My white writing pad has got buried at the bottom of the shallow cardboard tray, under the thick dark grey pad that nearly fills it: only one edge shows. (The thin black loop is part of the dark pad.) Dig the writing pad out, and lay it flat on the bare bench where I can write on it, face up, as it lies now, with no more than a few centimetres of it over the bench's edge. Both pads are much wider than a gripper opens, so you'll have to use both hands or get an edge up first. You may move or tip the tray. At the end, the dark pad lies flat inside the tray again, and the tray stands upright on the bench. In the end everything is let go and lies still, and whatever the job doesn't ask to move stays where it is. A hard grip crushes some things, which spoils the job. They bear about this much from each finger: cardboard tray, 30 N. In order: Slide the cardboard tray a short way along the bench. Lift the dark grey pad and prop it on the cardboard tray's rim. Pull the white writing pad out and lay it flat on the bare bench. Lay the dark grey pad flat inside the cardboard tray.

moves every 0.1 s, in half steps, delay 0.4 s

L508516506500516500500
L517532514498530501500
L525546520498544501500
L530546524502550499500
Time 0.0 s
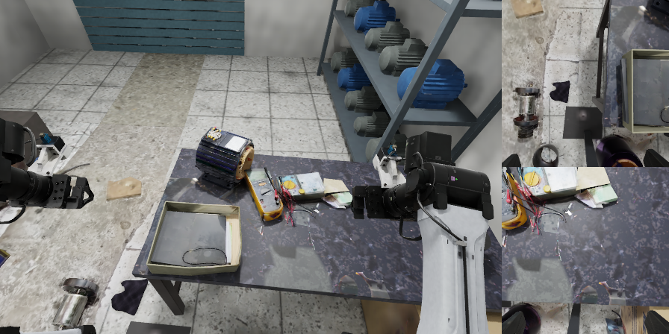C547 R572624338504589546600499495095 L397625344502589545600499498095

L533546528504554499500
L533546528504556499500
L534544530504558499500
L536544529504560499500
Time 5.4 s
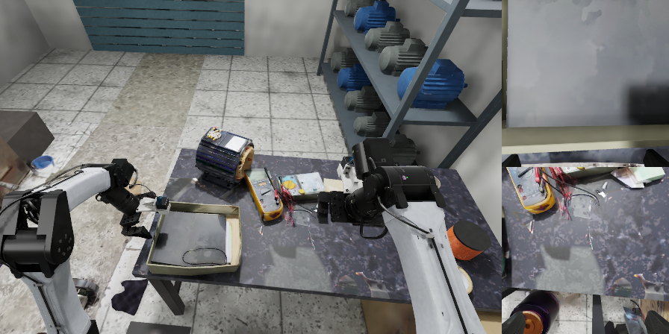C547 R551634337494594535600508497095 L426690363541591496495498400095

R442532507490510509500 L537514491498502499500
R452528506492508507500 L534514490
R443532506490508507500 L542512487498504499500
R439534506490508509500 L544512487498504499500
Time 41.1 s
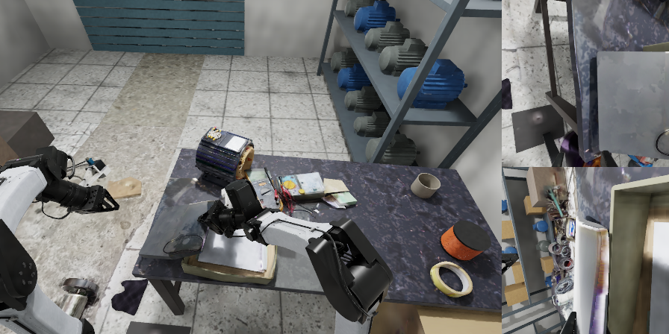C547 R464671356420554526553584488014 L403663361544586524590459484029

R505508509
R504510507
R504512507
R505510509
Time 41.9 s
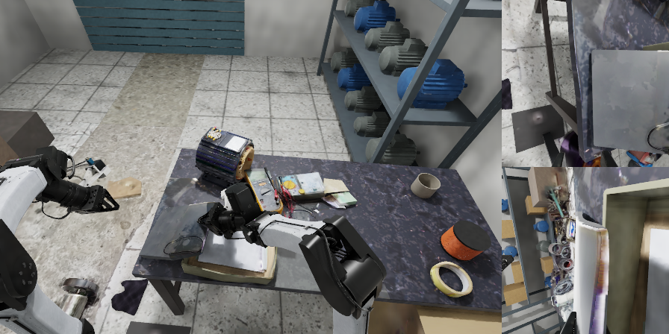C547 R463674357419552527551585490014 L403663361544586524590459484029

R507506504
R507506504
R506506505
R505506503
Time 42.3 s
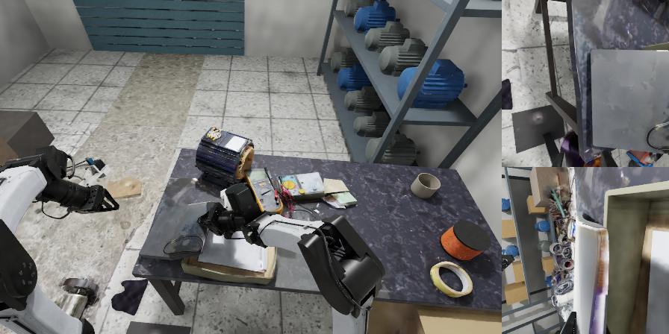C547 R463674357419552527551585490014 L403663362544586524590459484029

R505506503
R504506501
R504506501
R504506501
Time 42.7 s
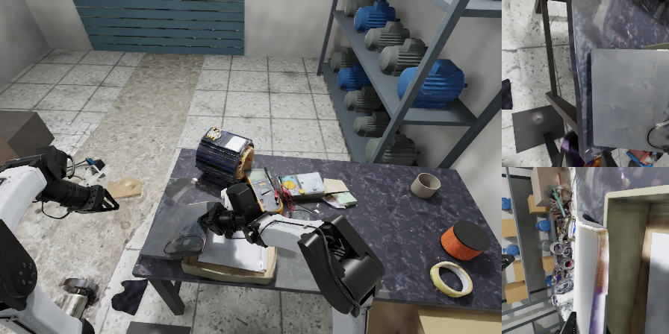C547 R464674357418551527551586491014 L403663362544586524590459484029

R504506501
R502506501
R502504499
R502504499
R502504499
R502504499
R502504499
R502504499
R502504499
R502504499
R502504499
R502504499
R502504499
R502506499499502496514
R502508499499502496509
R502508499498502499529
R498504499498500501520
R502500493497498503515
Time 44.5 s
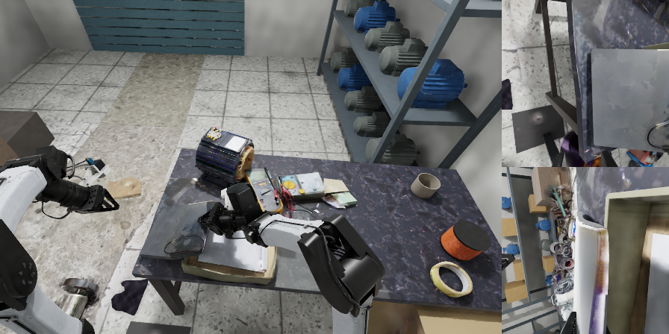C547 R464674358418551527551586492015 L403663362544586524590459484029

R507496489
R528482481495498504500
R542464473495496504500
R553442467497496505500
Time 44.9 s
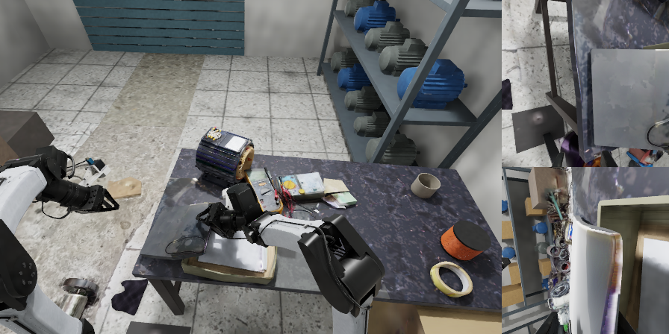C547 R465675358420553529553585492045 L403663362544586524590459484029

R552422464500494508500
R543432462499492504500 L530504497498502499493
R536450460495492497500 L561506494497502497493
R528468460489492493500 L578510489494502495500
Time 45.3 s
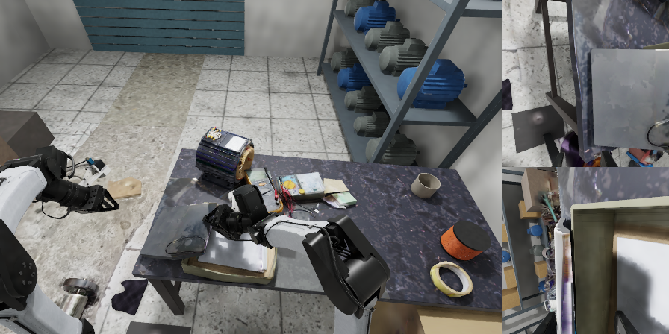C547 R472675358422555530555583489047 L403663362544586524590459484029

R526476461487492485512 L592520485491502497492
R525472465488494481512 L588524486488500495492
R525464472489496478506 L586528489489498497500
R528460475493498475508 L586528487491498497494
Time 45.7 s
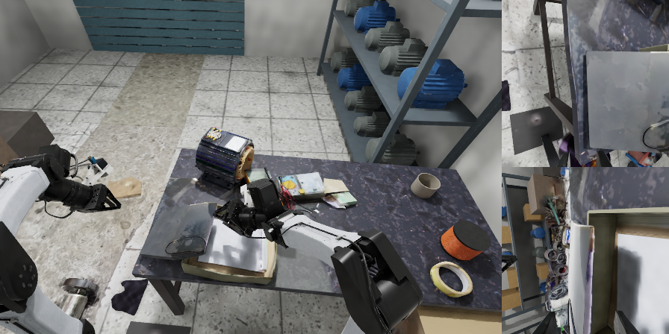C547 R480667355423556531556582491047 L409661361545586524589458482022

R532466474489498472507 L584526487491496498494
R534472473489500470500 L583524490491496498500
R533476471489500470508 L583524492491496498492
R535480469488500468508 L583528492491496498492
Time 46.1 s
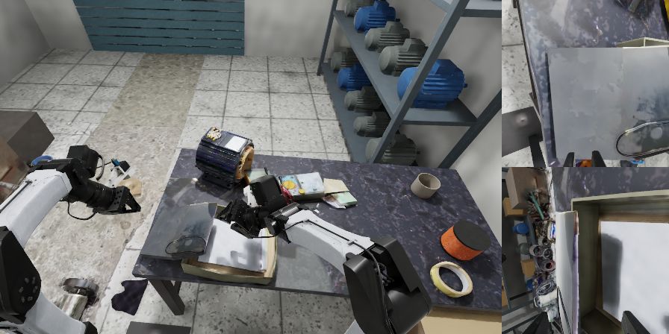C547 R484665353430566527566574488062 L424663360548586520588455482011

R535484469488500468500 L583528490491496498500
R535488469487500464508 L555526494492494500500
R536498466485502458508 L524524497494494502500
R538518466479500456509 L502524499495494504500
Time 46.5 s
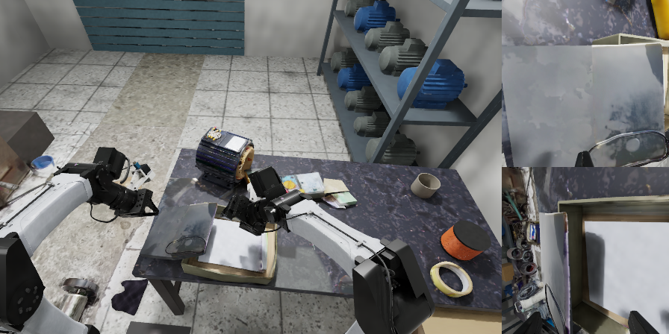C547 R489663352442577525577562486073 L438664358550585517586453482000

R544538464472498454505 L496526499495496506500
R542558467468496455508 L497526497495498506500
R536560466470496461505 L497526497495498504500
R529552471474498468500 L496522495495500504500
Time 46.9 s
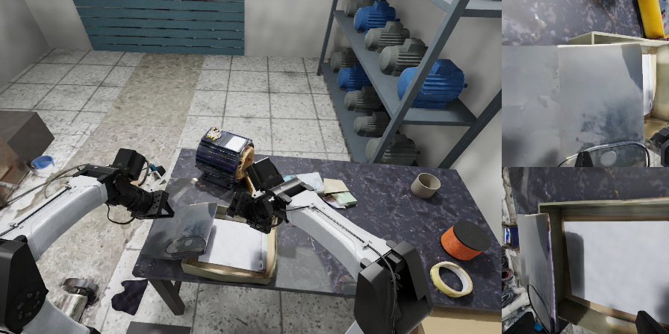C547 R495660351457587524587547484082 L446664357551584516586451483000

R517528474483498478500 L499516496
R510518478487498483505 L502512499
R505514482488500487505 L500510500
R501518483488500487500 L500506500
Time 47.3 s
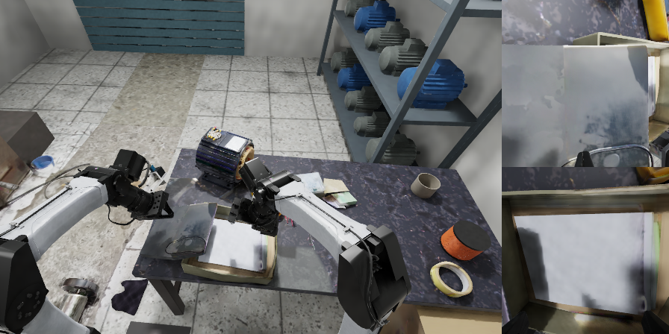C547 R501671349476596511595526481090 L445666357550585516587452485000

R501518483488500489500
R501516481488500489500
R499512482489500491500
R499512484489500491500
